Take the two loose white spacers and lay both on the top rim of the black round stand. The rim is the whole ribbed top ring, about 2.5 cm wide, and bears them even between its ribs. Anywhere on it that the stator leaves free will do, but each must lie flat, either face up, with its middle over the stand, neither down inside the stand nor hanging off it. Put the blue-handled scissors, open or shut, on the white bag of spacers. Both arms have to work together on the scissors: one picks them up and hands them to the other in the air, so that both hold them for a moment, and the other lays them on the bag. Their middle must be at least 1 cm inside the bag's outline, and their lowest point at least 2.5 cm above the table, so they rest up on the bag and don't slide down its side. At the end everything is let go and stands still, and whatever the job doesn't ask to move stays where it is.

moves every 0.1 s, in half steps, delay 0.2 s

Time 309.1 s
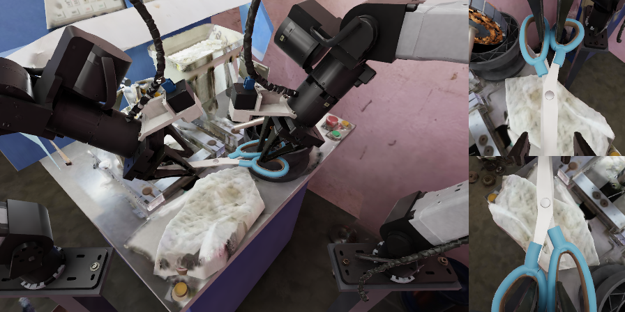C545 R510586332445583490482500598018 L481584326575564515520499402040

L512508499
L510508499
L510512499
L508508499
L508502499
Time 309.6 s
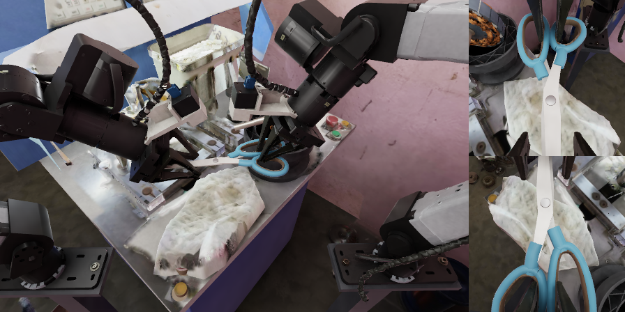C545 R510585332444582490482500598018 L483587327576564514518499402040

L506498499
L504498497
L502500496
L502500496
hold
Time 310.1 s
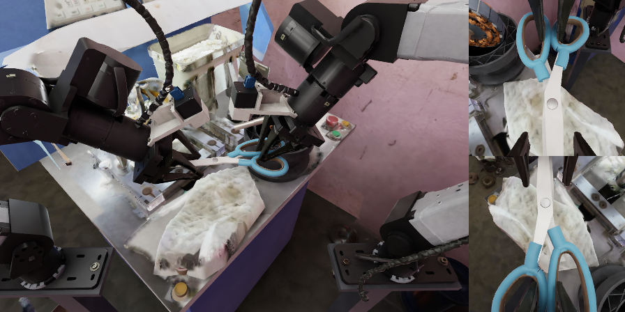C545 R510585332444582490482499598018 L483587327576563514518500402040

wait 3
L500500498498500500491
L500500498498500500491
L500500498500500500482
L500500498500500500482
L500500498498500500483
L500500498500500500488
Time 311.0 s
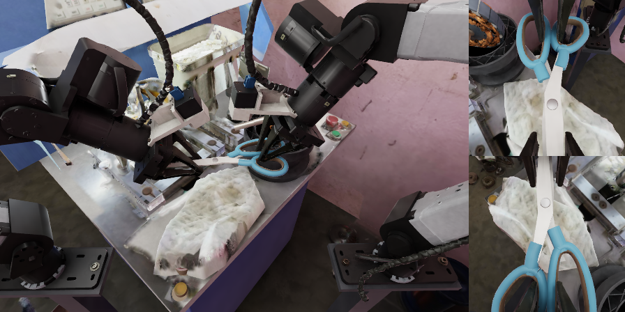C545 R510585332444582490482500598018 L483587327576563514518500402017

L500500500500498500488
L500500500500498500493
L500500500500498500493
L500500500500500500493
hold
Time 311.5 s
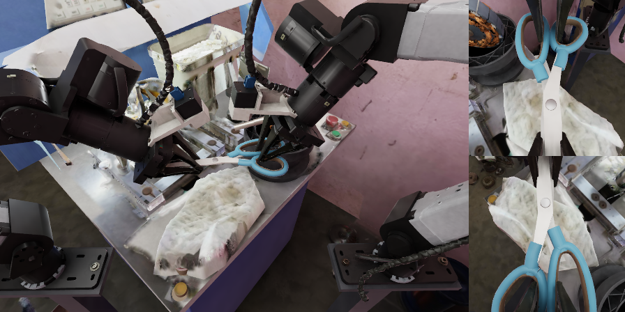C545 R510585332444582490482500598018 L483587327576563514518500402015

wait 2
R500500500500500500515
R500500500500500500515
R500500500500500500511
L500498500500498500490
R504504500 L502494500500498498494
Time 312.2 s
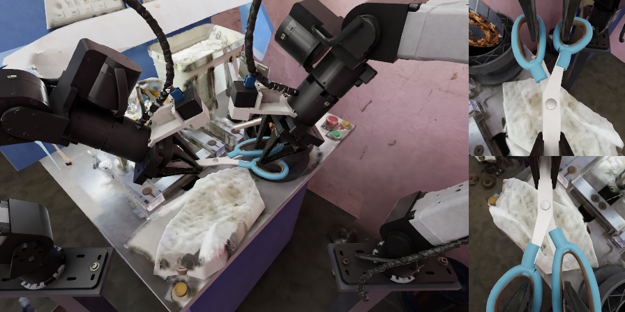C545 R509585332443582490481499598032 L483588327576564513518499402013

R504504500 L502492500500500498494
R504504500 L502492502500498498494
R504504500 L502492502
R504504500 L502492502
R504504500 L502492502
R504504500 L502492502
R504504500 L502492502
R504504500 L502492502
R504504500 L502492502
R502504500 L502492502
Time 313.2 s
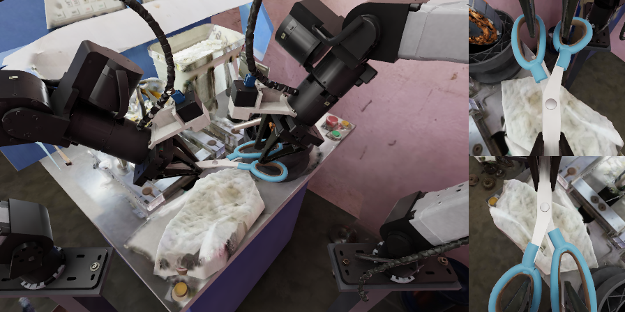C545 R509585332443582490481499598032 L483588326575564513518499402013

R502504500 L502492502
R502504502 L502492502
R502504502 L502492502
L502492502
L502492502
L502492502
L502492500
L502492500
L502492500
L502492502
L502492502
L502492502
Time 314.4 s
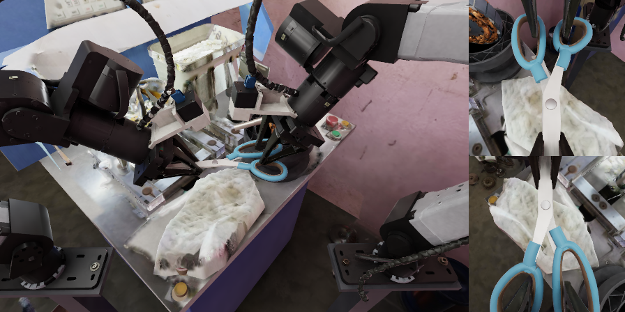C545 R510585331444582490482500598032 L483588327575564514519499402013

L502492500
L502492500
L502492500
L502492502
R504490500 L502492502
R508478501 L502492502
R516460502 L502494502
R521440507 L502494500
R537444507501504506500 L500498498502494500490
R552460502499510508500 L497504494502488500490
R563472494497512510500 L491516489500474504490
R562474488499512512500 L486532486497462508490
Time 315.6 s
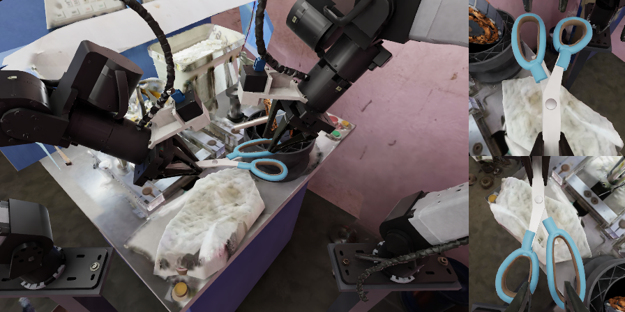C545 R515579335444583493487500599032 L483588326575564515520500402013

R550482484497506510500 L477550487494452513490
R538486483497502508500 L472558495494442515490
R518490484497498508500 L468558502494436515490
R506492485497496508500 L465558506494432515490
R498492484497494506500 L465564510496432516490
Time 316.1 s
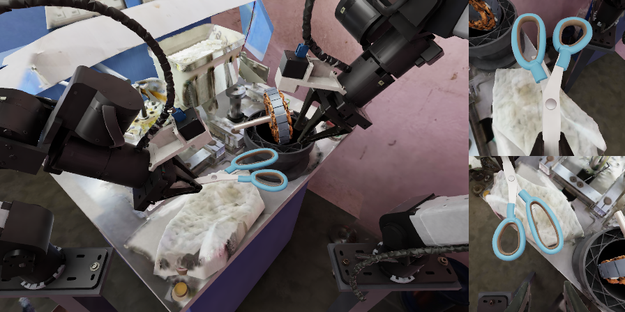C545 R526577335441581499498499600032 L483592318569567526537498407013

R498490488497494506500 L462568511496432516490
R497490490499496506500 L464564516501444512490
R495490491499496506500 L465558522503456508490
R495490491499496506500 L469544524505468507490
R495490491499496506500 L475540523507478507490
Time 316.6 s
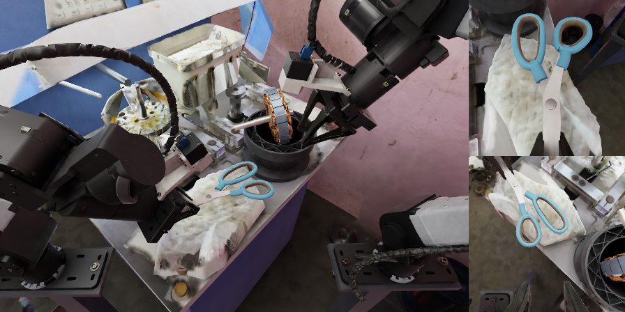C545 R527577334441581498496499600032 L480601314555573540561496421013

R495490491499496506500 L481534520507484505490
R495490491499496506500 L484532518509488505490
R495490493499496506500 L484530516509492505490
R497490494499498506500 L486530516509494505490
R497490496 L486528516509494507490
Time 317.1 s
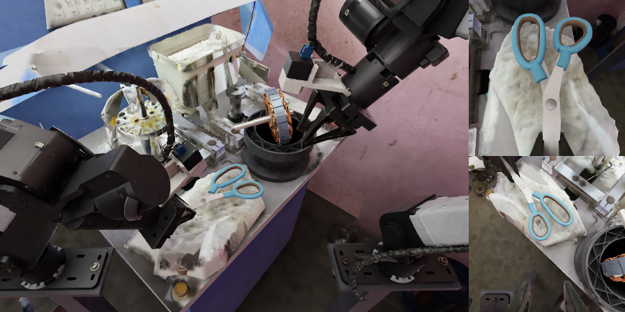C545 R526577334440580498496500600032 L479605315552574543567496426013

R498492498 L486530516509494507490
R498492498 L486530514509494507490
R498492498 L484528514509494507490
R498492498 L484524516509494507490
R498492498 L484520516509494507490
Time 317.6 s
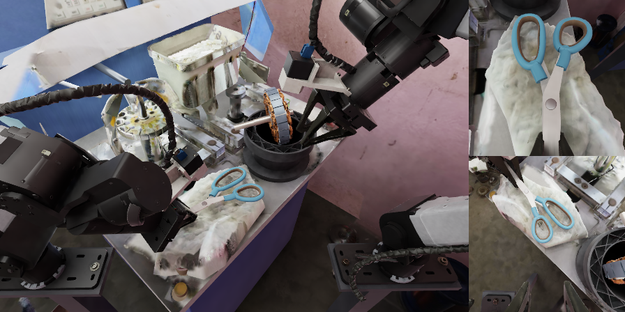C545 R526576334440580497495500600032 L479607315552573543567496426013

R498494498 L482520516509494507490
R498494500 L482522514509494509490
R500494500 L482522516509494509490
R500494500 L480520516509494509490
R500496500 L480520516509494509490
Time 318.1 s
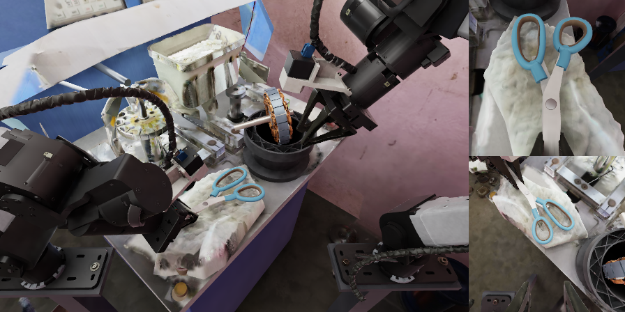C545 R526576333439580497495500600032 L480607315553573544567495426013

R500496500 L480520514509496509490
R498496500 L480520514509494509490
R498496500 L480520514509494509490
R500496500 L480520516509494509490
R500496500 L480520516509494509490
R500496500 L480520516509496509490
R500496500 L480520516509496509490
R500496500 L480520514509496509490
R500496500 L480520512509496509490
R500496500 L480520514509496509490
R500496500 L480520516509496509490
L480520516509496509490
L480520514509496509490
L480520512509496509490
L480520512509496509490
L480520514509496509490
L480520516509496509490
L480520516509496509490
L480524514509496509490
L480528512509496509490
L480530514509496511490
L478534513509496511490
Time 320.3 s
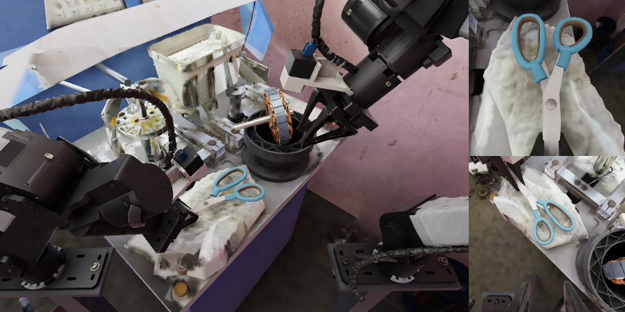C545 R526576333439579497495500600032 L480607315553572544568494427013

L478532513509496511490
L476532511508496513490
L474532513508496515490
L474532513508496515490
L472532513508496515490
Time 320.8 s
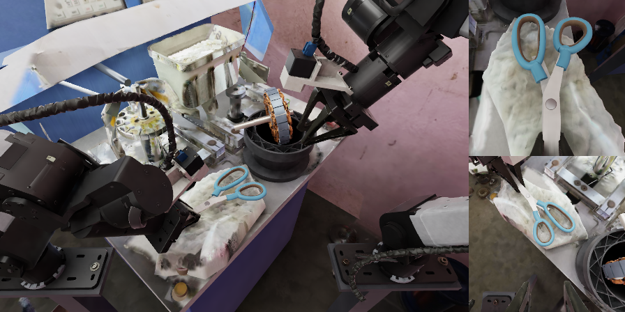C545 R526576333439579497495500600032 L480608315554571544568494427013

L472530513508496515490
L472530513508496515490
L472530513508496515490
L472530513508496515490
L472530513508496515490
L472530513506496515490
L473528509504498515490
L475528505502500514490
